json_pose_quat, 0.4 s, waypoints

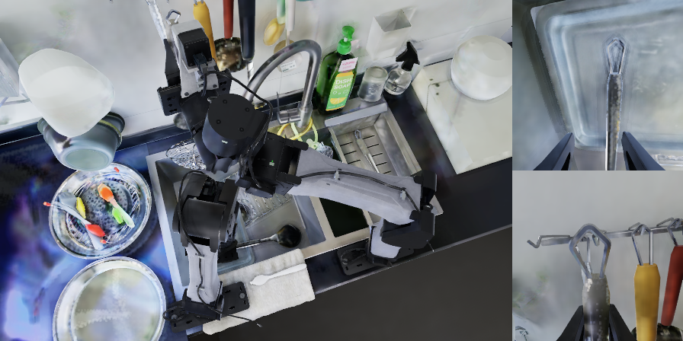R 363 115 521, 98 11 15, 12 -98 -12, 22. L 140 161 -139, -12 6 -99, 99 -11 -13, 47. Camera 7 103 908, 33 -10 -94, -30 -96 0
{"right": {"position": [0.363, 0.115, 0.521], "rotation": [0.087, -0.653, 0.006, -0.753], "gripper": 0.022}, "left": {"position": [0.140, 0.161, -0.139], "rotation": [0.063, -0.745, -0.664, 0.027], "gripper": 0.047}}

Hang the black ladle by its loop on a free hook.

{"right": {"position": [0.368, 0.114, 0.531], "rotation": [0.098, -0.648, 0.012, -0.755], "gripper": 0.000}, "left": {"position": [0.153, 0.155, -0.182], "rotation": [0.020, -0.744, -0.668, 0.012], "gripper": 0.048}}
